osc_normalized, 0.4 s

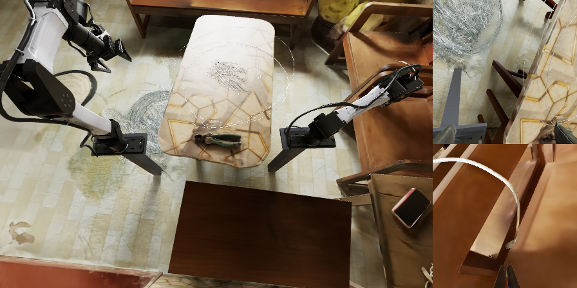R 315 -986 -130, 49 -73 -47, -86 -30 -42, 0. L 251 353 200, 12 -32 -94, 22 -91 34, 91. Camera -292 4 785, 34 -1 -94, -4 -100 0

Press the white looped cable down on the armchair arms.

[-0.003, 0.001, -0.003, -0.003, -0.002, 0.006, 1.00, 0.000, 0.000, 0.000, 0.000, 0.000, 0.000, -1.00]
